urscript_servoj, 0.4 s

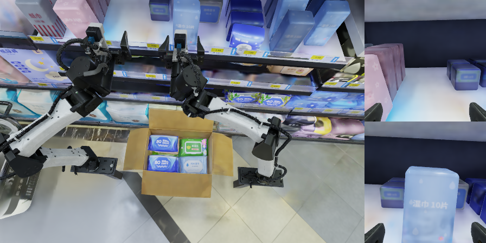R joints 67 114 114 24 64 -25, 340 2 492, 98 0 17, 0 -100 5, 93. L joints -43 69 72 11 -42 11, 340 237 498, 98 -1 18, 0 -100 -2, 93. Camera -149 -21 966, 39 1 -92, 7 -100 2
servoj([1.1631, 1.9833, 1.9833, 0.4121, 1.1241, -0.4292]) # right
rq_move(2) # right
servoj([-0.7482, 1.2070, 1.2558, 0.1961, -0.7311, 0.1879]) # left
rq_move(2) # left

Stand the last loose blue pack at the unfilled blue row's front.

servoj([1.1613, 1.9856, 1.9930, 0.4284, 1.1248, -0.4160]) # right
rq_move(0) # right
rq_move(0) # left
